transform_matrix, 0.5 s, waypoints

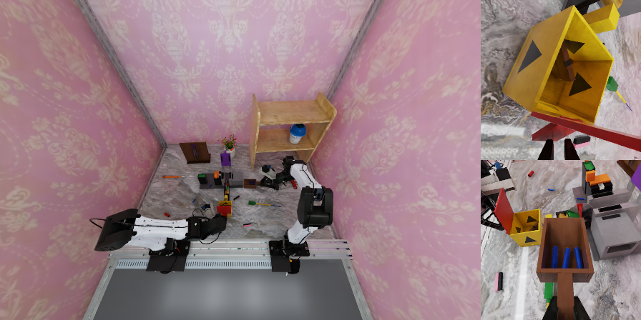R 293 -173 173, 0 84 -55, 99 -9 -13, 12. L 132 30 64, 53 -41 -74, 38 -67 64, 11. Camera -111 -54 898, 62 0 -79, 0 -100 0
right matrix: 0.161 0.987 0.000 0.293 0.542 -0.088 0.836 -0.173 0.825 -0.135 -0.549 0.173; gripper: 0.012
left matrix: 0.762 0.376 0.527 0.132 0.617 -0.670 -0.414 0.030 0.197 0.640 -0.742 0.064; gripper: 0.011

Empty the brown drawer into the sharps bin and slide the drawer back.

right matrix: 0.420 0.908 -0.004 0.238 0.571 -0.261 0.779 -0.134 0.706 -0.329 -0.628 0.198; gripper: 0.001
left matrix: 0.760 0.381 0.527 0.132 0.621 -0.665 -0.414 0.031 0.193 0.642 -0.742 0.064; gripper: 0.010
